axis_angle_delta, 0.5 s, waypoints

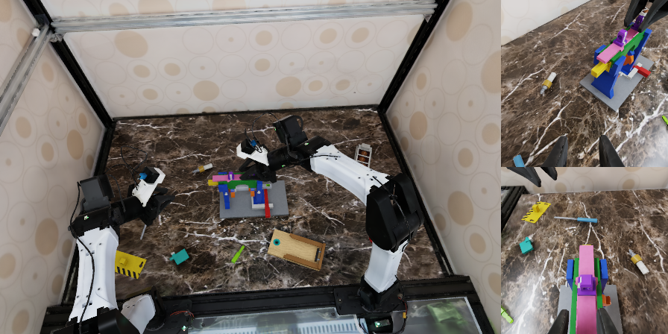R 344 34 187, -1 86 -52, 100 -2 -4, 22. L 278 252 200, 57 -64 -52, -74 -67 1, 28. Camera -113 46 927, 54 -4 -84, -7 -100 0

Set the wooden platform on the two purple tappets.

right position: 0.2 0.4 0.7; rotation: 0.69 -0.63 0.36 1.8
left position: 0.0 0.0 0.0; rotation: -0.29 -0.93 -0.22 0.1
